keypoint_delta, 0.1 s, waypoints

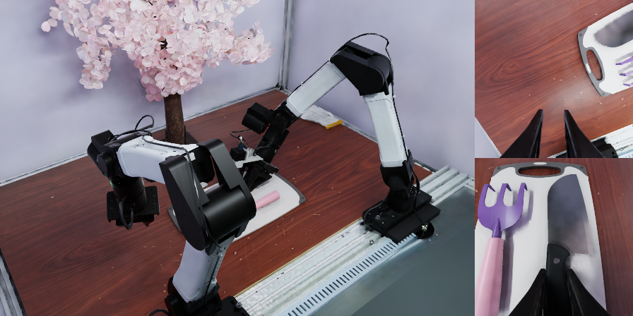R 23 767 939, -51 76 -40, -61 1 79, 30. L -217 668 690, -5 95 32, 98 -1 19, 31. Camera 788, 0 58 81, 100 0 0

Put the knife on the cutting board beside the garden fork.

R503502498479496521516495473 L501500500503500501494499499
